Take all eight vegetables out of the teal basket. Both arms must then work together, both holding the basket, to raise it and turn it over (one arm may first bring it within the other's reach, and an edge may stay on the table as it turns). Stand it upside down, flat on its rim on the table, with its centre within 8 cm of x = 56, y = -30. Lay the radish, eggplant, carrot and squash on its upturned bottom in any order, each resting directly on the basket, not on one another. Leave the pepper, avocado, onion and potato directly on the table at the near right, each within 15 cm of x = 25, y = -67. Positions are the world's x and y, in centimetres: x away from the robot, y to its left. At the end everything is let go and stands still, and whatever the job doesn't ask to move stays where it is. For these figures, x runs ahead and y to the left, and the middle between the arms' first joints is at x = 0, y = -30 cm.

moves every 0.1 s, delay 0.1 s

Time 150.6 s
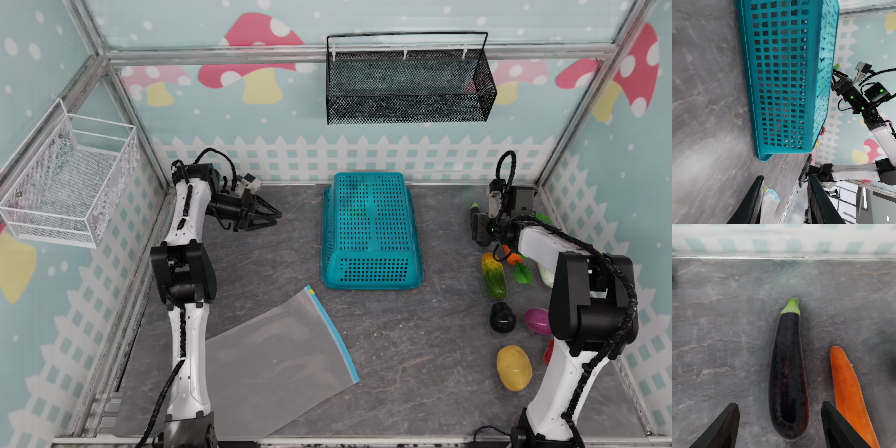C551 R593703413501571570600499500059 L459691406590543505543410498031

R505534509499504501500 L500499495496500500500
R504533509498503501500 L500499495496500500500
R503531510499503501500 L500499495496500500500
R503525508499503501500 L501499495496500500500
R503521508499503501500 L500499495496500500500
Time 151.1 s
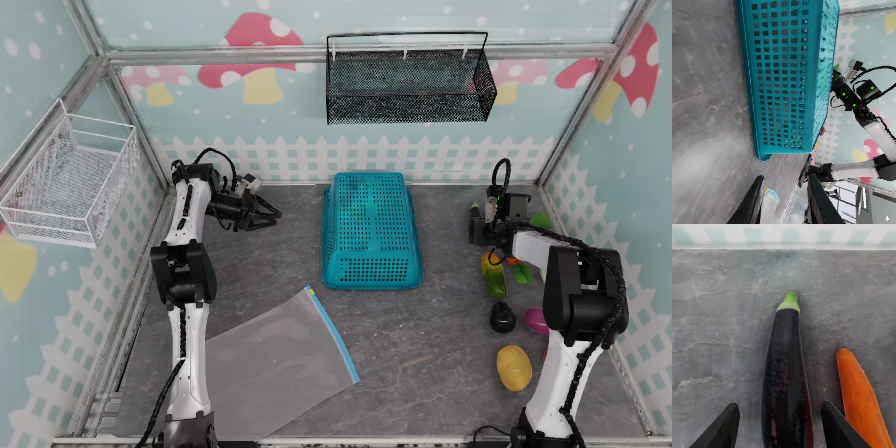C551 R593711415502571570600499498059 L459691406590543505543410499031

R503518508 L500499495496500500500
R503520508 L500499495496500500500
R503520509 L501499495496500500500
R503519509 L500499495496500500500
R503517510 L500499495496500500500
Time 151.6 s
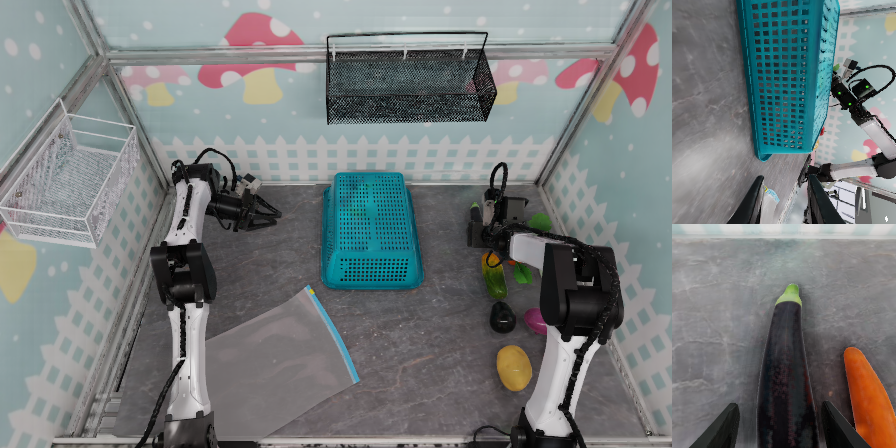C551 R593715415502572569600499498059 L459691406590543505543410499031

R503513510501503501495 L500499495496500500500
R503511509501503501495 L501499495496500500500
R503510508500502500490 L501499495497500500500
R503510507500502500490 L500499495497500500500
R503510507500502500490 L500499495497500500500
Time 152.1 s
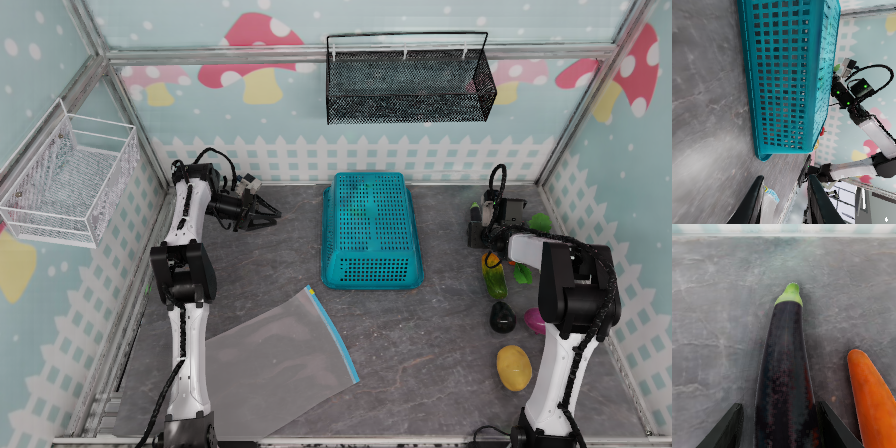C551 R593716416502571570600499498049 L459691406590543505543410500031

R502510506500502500490 L500498495497500500500
R502509505499502501490 L501498495497500499500
R501505503499502501490 L501498495497500499500
R501504501499501501490 L501497495
R501504498499501500490 L501495497
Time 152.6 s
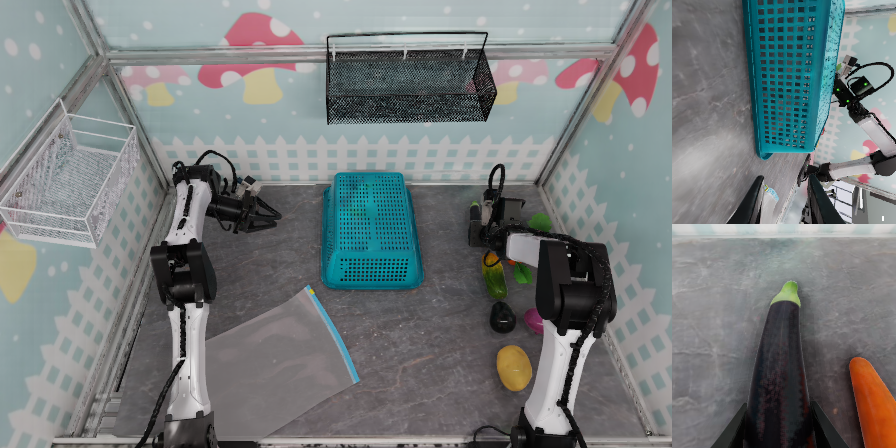C551 R594717418503571570600500496040 L459693405590543504543410502031

R500504497499500500490 L501493497
R500504497499500500495 L501493498
R500504498499500500495 L500493498
R500504498499500500495 L500493498
R500503498499500500505 L500493498
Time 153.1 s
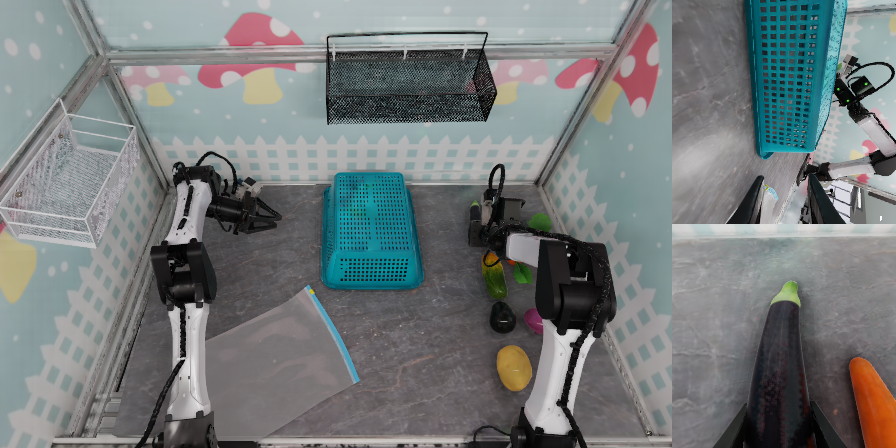C551 R594718418503571570600500496039 L459693405590543504543410502031

R500503498 L501493498
R500503498 L501494498
R500503498 L501495498
R500503498 L501496497
R500503498 L501498497
R500503498 L501499497
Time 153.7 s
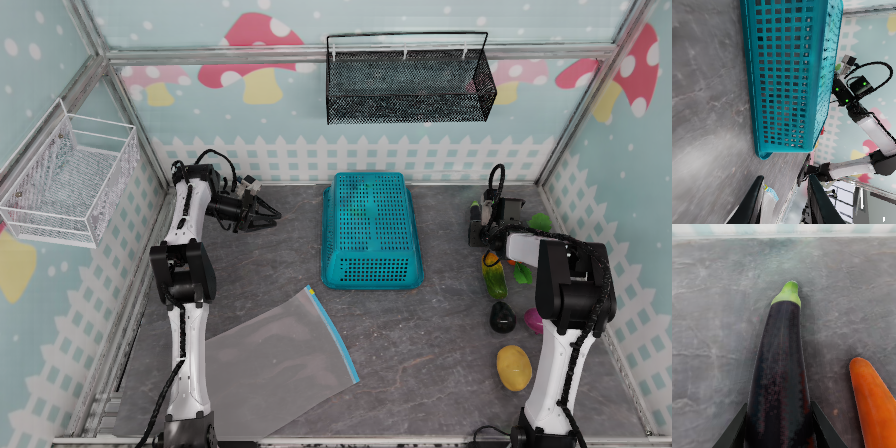C551 R594718418503571571600500496039 L459691405590543505543410500031

R500503498 L500501497
R500503498 L500502497
R500503498 L500502497497500499500
R500503498 L501502497
R500503498 L501502497
R500503498 L501502497
R500503498 L501502497
R500503498 L501502497
R500483498499499500500 L501502497
R500463498499498500500 L500502497
R500442498499495500500 L500502497
R499422498499493500500 L500502497497500500500
R499427501503493500500 L501502497497500500500
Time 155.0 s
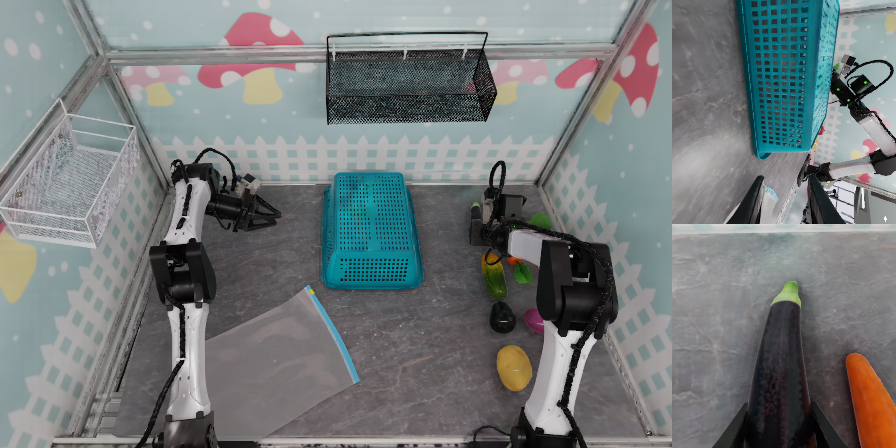C551 R595713417502575566600500497039 L459691405590543505543410499031

R493417504505491500500 L501502497497500500500
R487417502505490500500 L500502497497500500500
R477421502504489500500 L500502497497500500500
R469422502505488500500 L500502497497500500500
R460435500505488501500 L501503496496500500500
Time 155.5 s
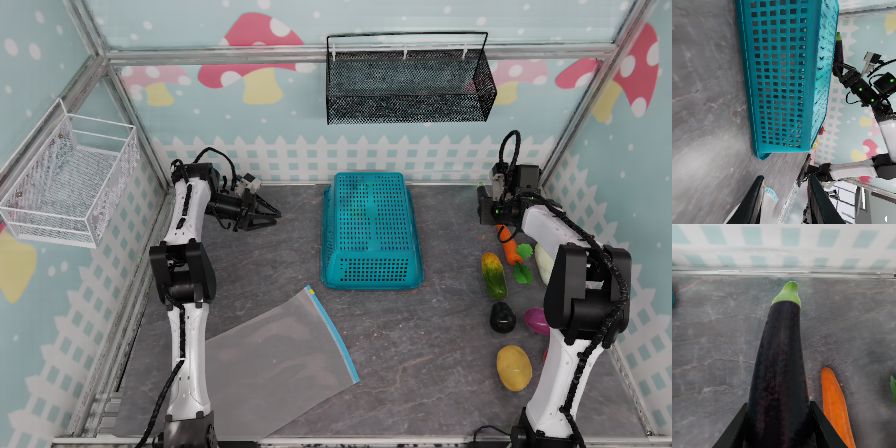C551 R593693419498575567600500503039 L459690406590543505543410499031

R451446500505488501500 L500503496496500500500
R447457499505489501500 L500503496496500500500
R449460500506491501500 L500503496496500500500
R451461503507492501500 L500503496496500500500
R454462505507494501500 L500503496496500500500
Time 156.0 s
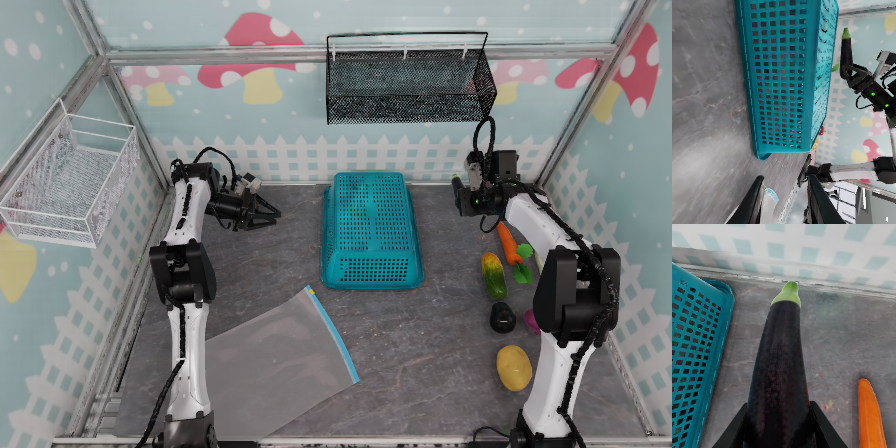C551 R574688419489576564599500516039 L459691406590543505543410499031

R455464507507495501500 L500501496496500500500
R456469508506496501500 L500500495496500500500
R456477507505496501500 L501499495496500500500
R456482506504496501500 L500500495496500500500
R456482506504496501500 L500499495496500500500
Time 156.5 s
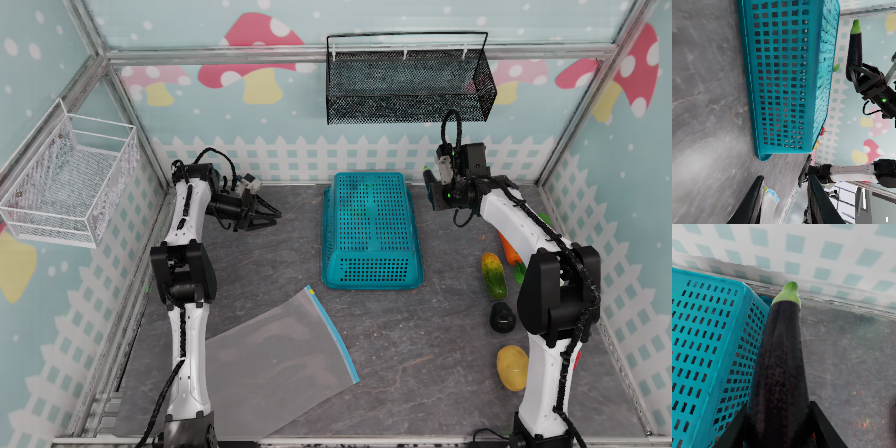C551 R556685420485574565597499524039 L459691406590543505543410499031

R455479507504496502500 L500500495496500500500
R455476508505496502500 L501500494496500500500
R455477507505496502500 L501500494496500500500
R455478505504496502500 L500500494496500500500
R455479505504496502500 L500499495496500500500
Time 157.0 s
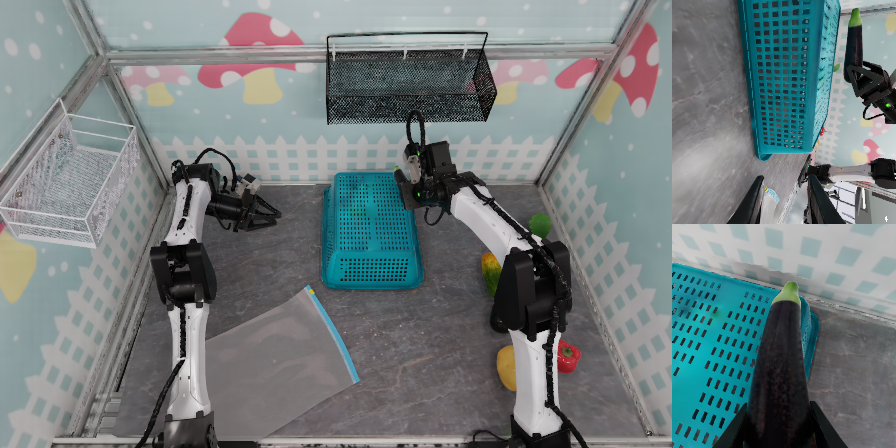C551 R538685423480574564595499530039 L459691406590543505543410500031

R455479504503496502500 L500498495497500500500
R455479504503496502500 L501498495497500500500
R456480503503496502500 L500498495497500500500
R458480502503496501500 L500498496
R471482500502498501500 L500496497
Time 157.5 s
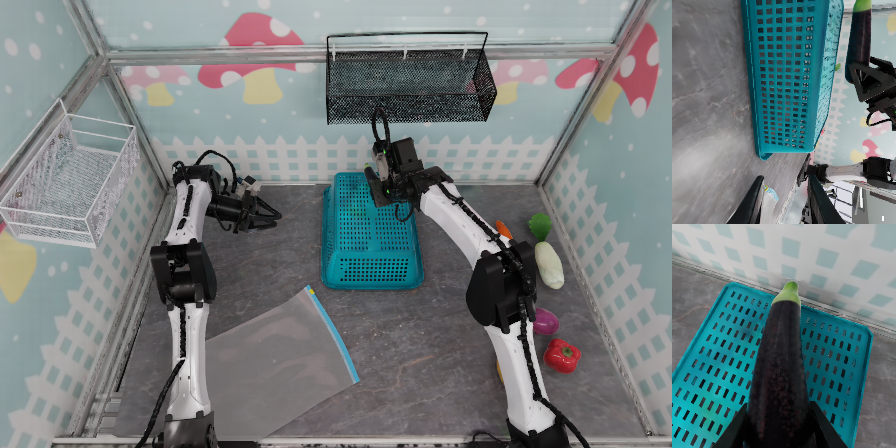C551 R519684425475573563593500537039 L459692405590543504543410501031

R477488500502498501500 L501496496
R483493499502498501500 L500496497
R484494501503498502500 L500496497
R488494503503498502500 L500495497
R489491503505498503500 L500496497
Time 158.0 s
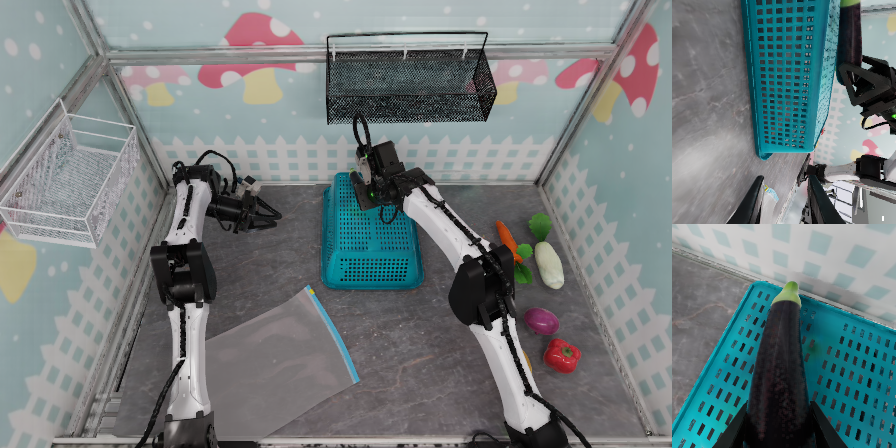C551 R514689425475575561592499539039 L459692406590543504543410501031

R491488504505498503500 L500496496
R492491504505498503500 L500496496
R493491501504498502500 L501497496
R493494501503498502500 L501497496
R494495499502498502500 L500497496
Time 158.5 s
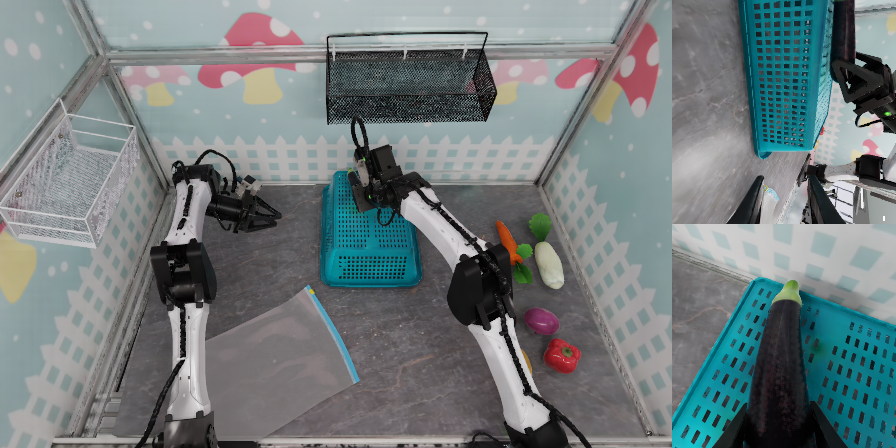C551 R512691427474573564592499539039 L459692406590543505543410500031

R495496498502498501500 L500497496
R495496497501497501526 L500497496
R496496495500497500526 L501497496
R496493495500498500517 L501498496
R495489496 L501498496
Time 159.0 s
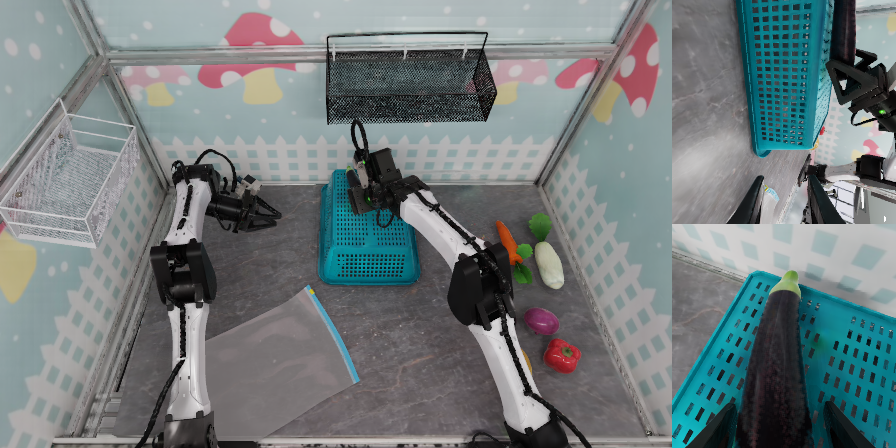C551 R512692427474572564592499539063 L459691406590543505543410500031

R495489496 L500499496
R495490496 L500501496497500499500
R495490496 L500503496496500499500
R496490496 L501503496496500499500
R496490496 L501503496496500499500
R496491496 L501503496496500499500
R497491497 L501503496496500499500
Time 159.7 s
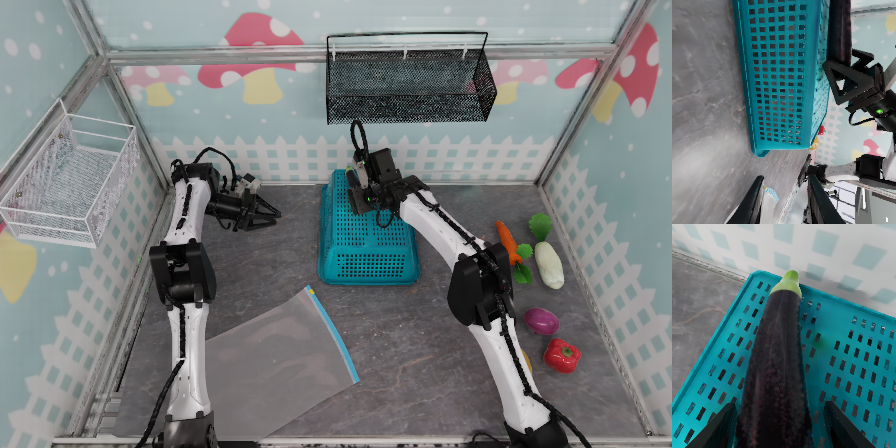C551 R512692427474572564592499539063 L459691406590543505543410499031

R499491498 L501503496496500499500
R502491501 L501502496496500499500
R503491502 L500502496496500499500
R503491503 L501502496496500499500
R503491504 L501502496496500499500
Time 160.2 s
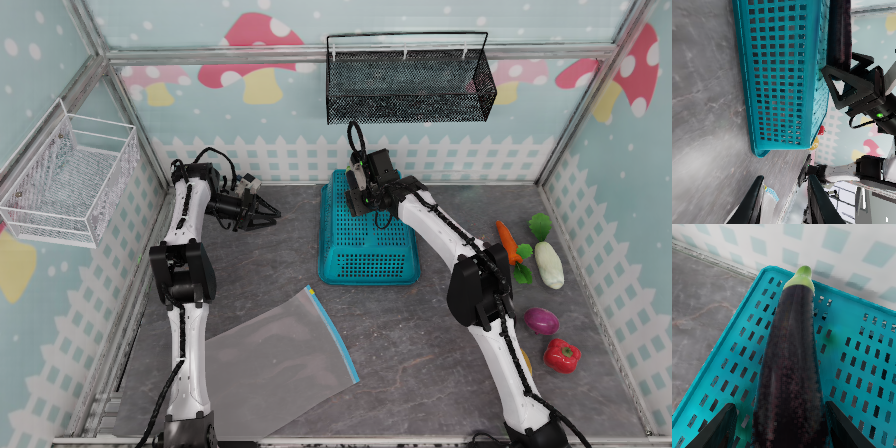C551 R511692425473573562591499541063 L459691406590543505543410499031

R502493504 L501502496496500499500
R501496503 L501502496497500499500
R500498503 L501502496496500499500
R500498502 L501502496497500499500
R499498502 L500501497
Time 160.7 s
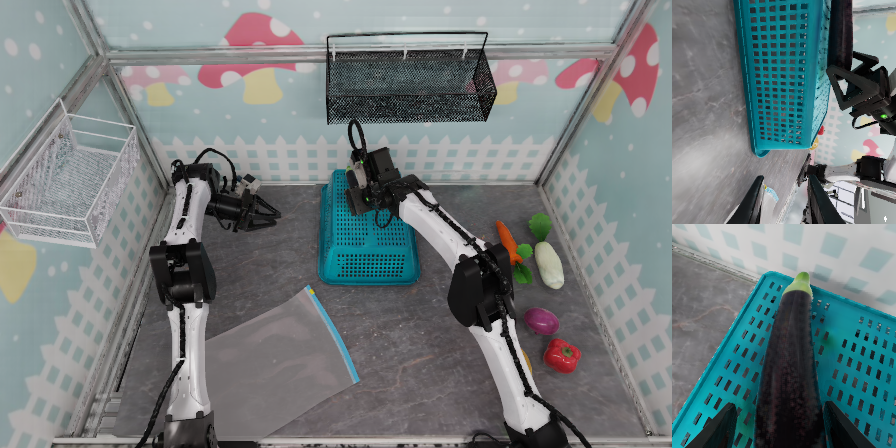C551 R511691425472573563591499541063 L459691405590543505543410500031

R499498502 L500501497
R499498502 L501499497
R500498502 L501500497
R500498502 L501499497
L500497498
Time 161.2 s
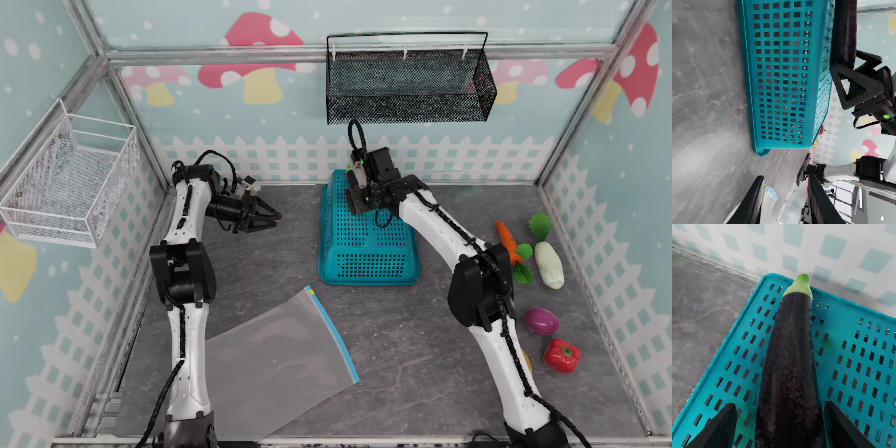C551 R510690426472572563591499541063 L459692405590543504543410502031

L500496499
L501496499
R503484494 L501496499
R506467487 L500496499
R511454481500502500500 L500496499
R516447476499504500500 L500497499
R526462476498505500500 L501498498
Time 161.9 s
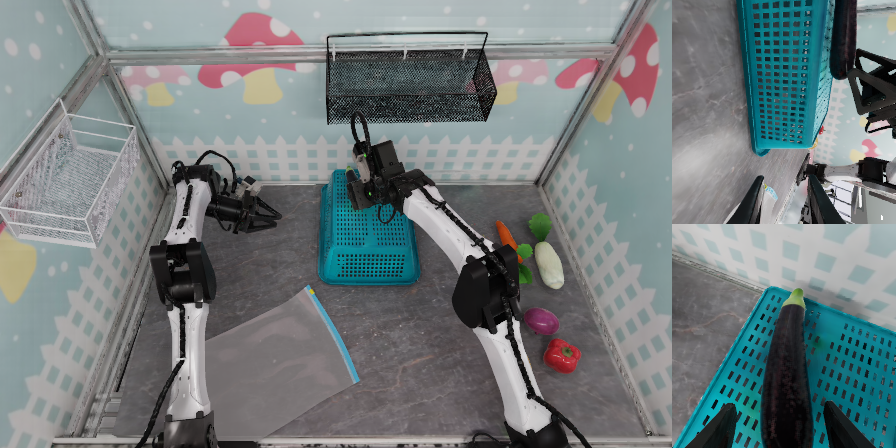C551 R512678422471570565591499541063 L460692405590543504543410501031

R535481476497506499500 L500498498
R542504477495506498500 L500499498
R545514484496506498500 L500499498
R544515489498506499500 L501499498
R542512490500505500500 L501499498
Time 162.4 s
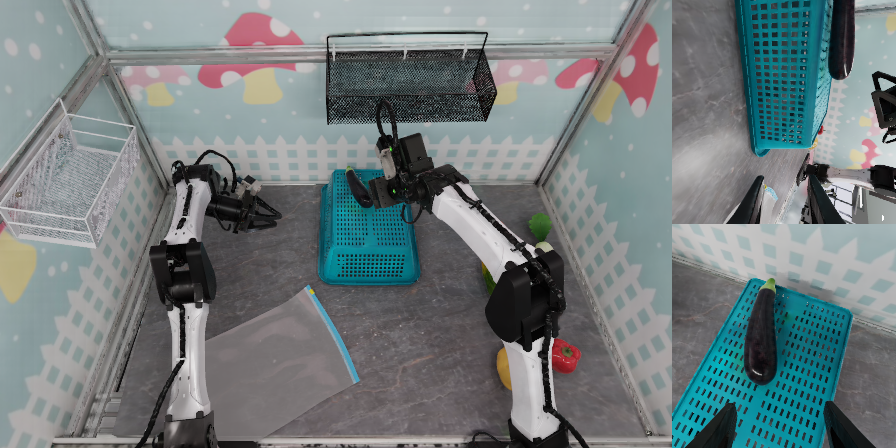C551 R528673413476573565594499535063 L460692405590543504543410501031

R539507489501504501500 L500499498
R537504489502503501500 L500499498
R536504490 L500499498
R536507489501502500500 L500499498
R537510488 L500499498
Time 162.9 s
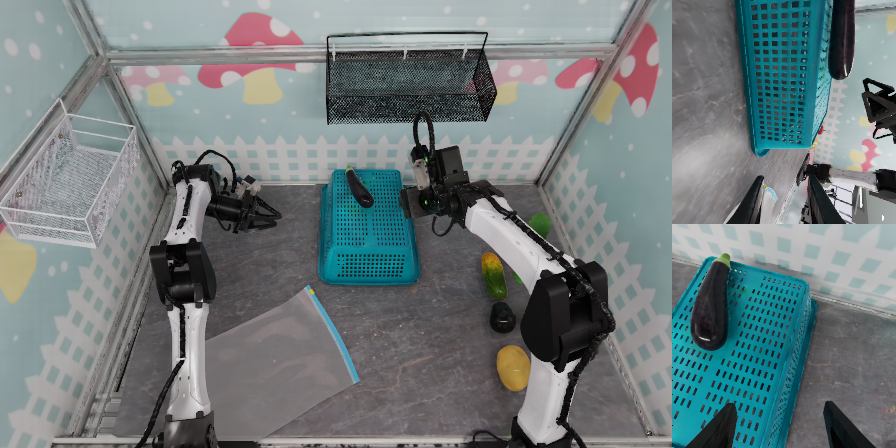C551 R545674407481571567596499528063 L460692405590543504543410501031

R537511487499501500500 L500499498
R537511486499501500505 L500499498
R536510486499501500505 L500499498
R536511486499501500500 L500499498
R536512486499501500500 L501499498
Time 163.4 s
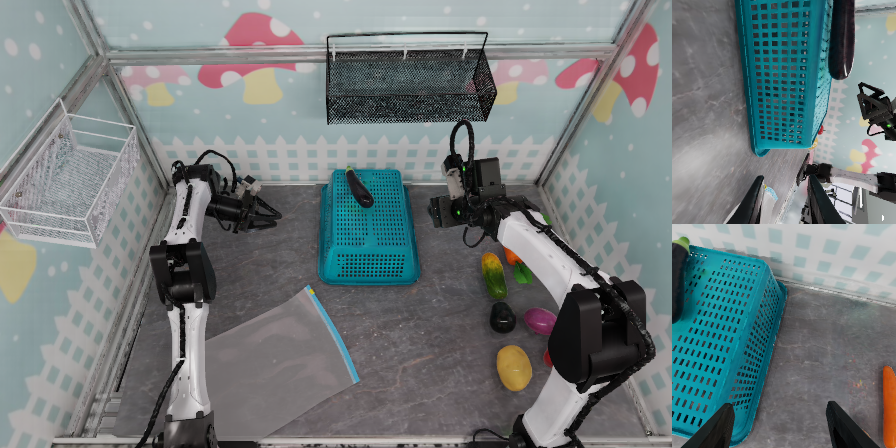C551 R562675401484571569597499523067 L460691405590543504543410501031

R536513485 L501499498
R536514485499500501500 L500500498
R535514485498500501500 L500500498
R534514485498500501500 L500500498
R534514485498500501500 L501500497
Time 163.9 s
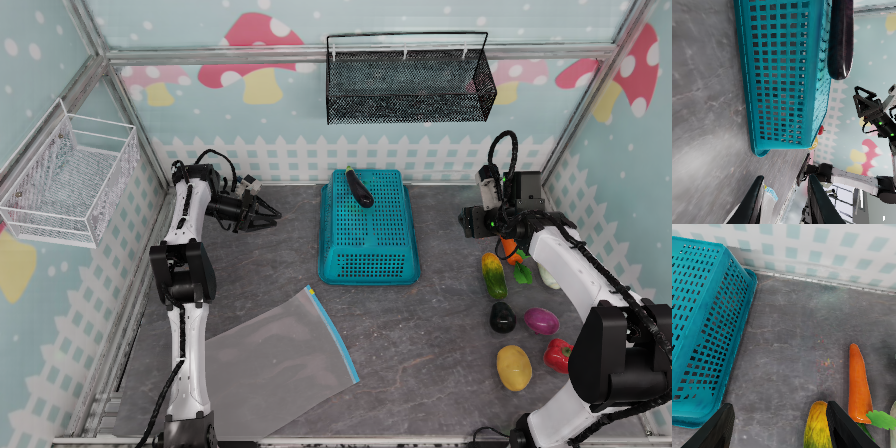C551 R579676395488571570598499518067 L460691405590543505543410500031

R534515484498500501500 L500500498
R534515484498500501500 L500500498
R534515484 L500500497
R533515484498499501500 L501501497497500500500
R533515484498499501500 L500502497497500500500
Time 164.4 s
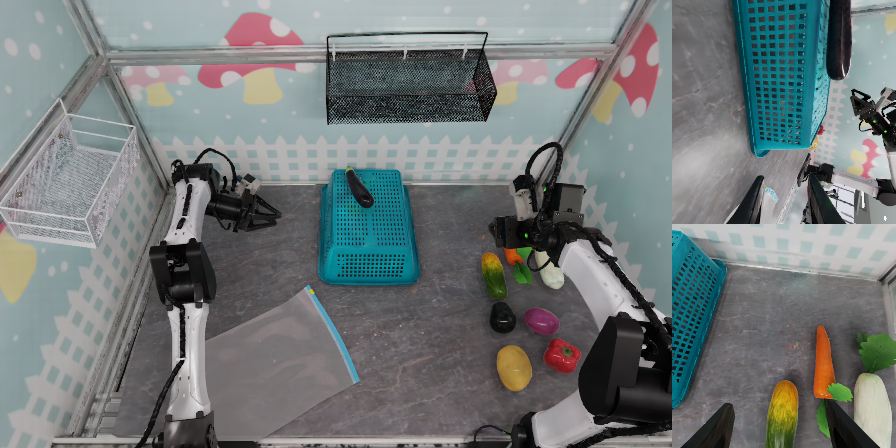C551 R596678389492570571599499512067 L459691405590543505543410499031

R532516483497499501505 L500502497497500500500
R532515483497499501505 L500502497497500500500
R532516483497499502500 L501502497497500500500
R531518482497499502500 L500502497497500500500
R531519482496498503500 L500502497497500500500
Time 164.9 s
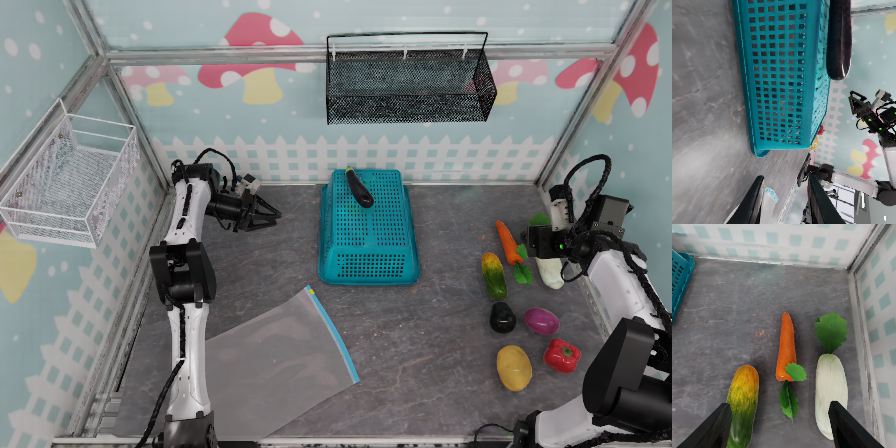C551 R613679384497569572600498507070 L459691405590543505543410499031

R531520482496498503500 L500502497497500500500
R529524485496499504500 L500502497497500500500
R528531487495499504500 L500502496496500500500
R521541494495499505500 L500502496496500500500
R515546499495499505500 L501503496496500500500
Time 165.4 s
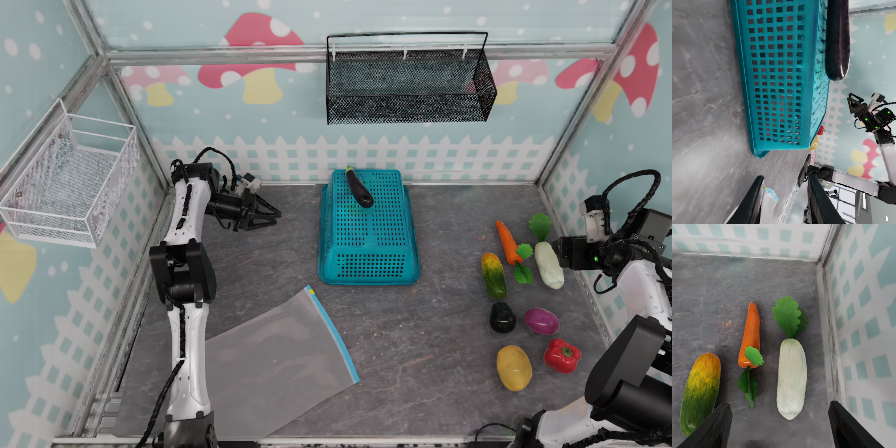C551 R629681378501569573600496502070 L459690406590543505543410498031

R509545502495499505500 L500504495495500500500
R503535502496498505500 L500505495495500500500
R501531503497499505500 L500505495495500500500
R499531503497499505500 L501504495495500500500
R498534503496499505500 L500503495495500500500
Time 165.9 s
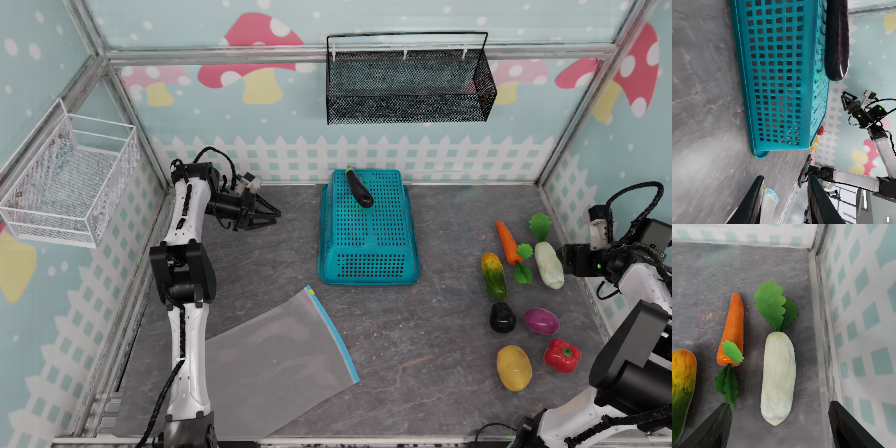C551 R632688379502569573600496501070 L459690406590543505543410498031

R497534502496499506500 L500502495496500500500
R496532501496500506500 L500501495496500500500
R496531501496500506500 L500501495496500500500
R496531501495500506500 L501501495496500500500
R496532501495500506500 L500501495496500500500
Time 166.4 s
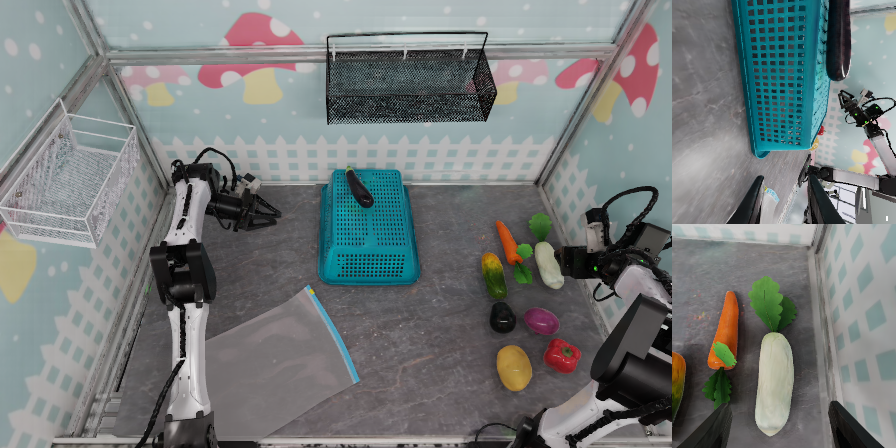C551 R633692381502568573600495501070 L459691406590543505543410499031

R495530499495500506500 L500501495496500500500
R495527498495501506500 L500501495496500500500
R495525497495501506500 L501501495496500500500
R495525497494501506500 L501501495496500500500
R495526496494500506500 L500501495496500500500
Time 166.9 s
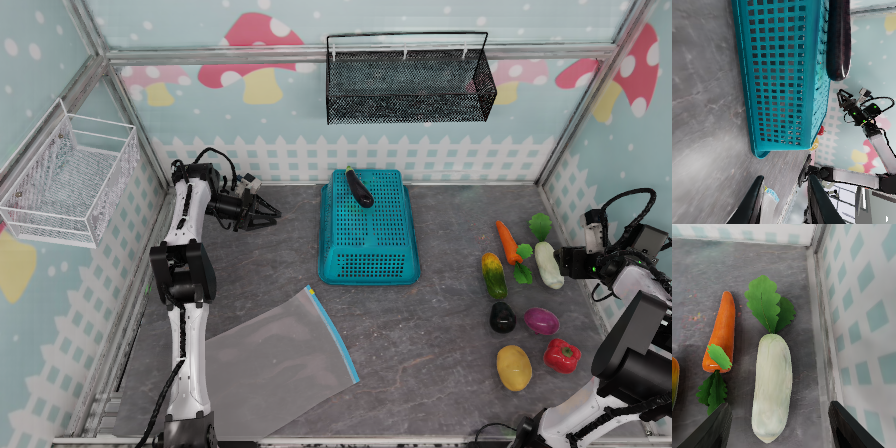C551 R634693382503567574600495501070 L459691406590543505543410499031

R494526496494500506500 L500500496497500500500
R494523496495500506500 L500499496
R495514497497500504500 L500499496
R497504500 L500499496
R498500501 L501499496
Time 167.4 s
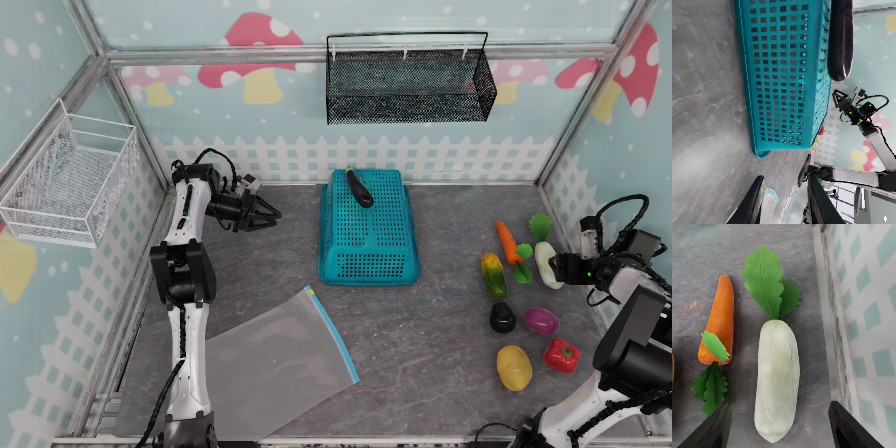C551 R633699380500571570600500500070 L459691406590543505543410500031

R498499501 L501499496
L501499496
L500499496
L500499496
L500499496
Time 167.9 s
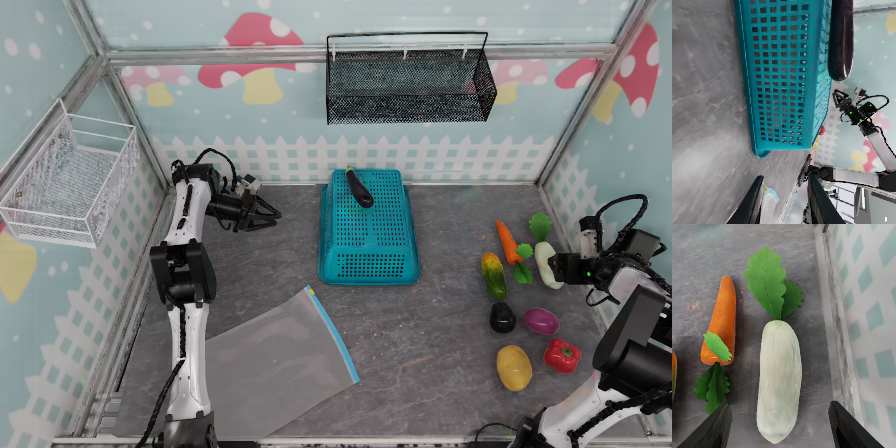C551 R632699381499571570600501500070 L459691406590543505543410500031

L501499496
R500513501499502500500 L501498496
R499525502499505500500 L501499496497500500500
R499533505500505500500 L500499496497500500500
R502533506500505499500 L500499496
R508523510502504497500 L500498496
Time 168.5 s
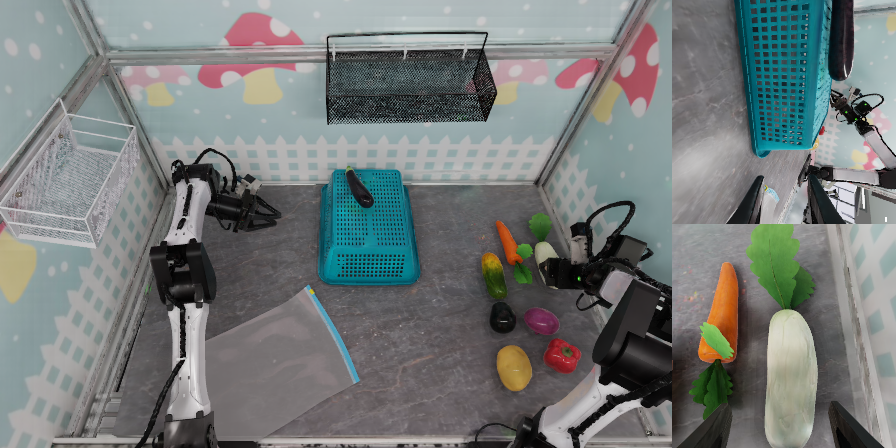C551 R629709381497573568600505499070 L459691406590543505543410499031

R511510509503504495500 L501499496497500499500
R510506508503503495500 L501499495496500499500
R508507506502503496500 L501500495496500499500
R507510505501503496500 L501500495496500499500
R507511504500503497500 L501500495496500499500
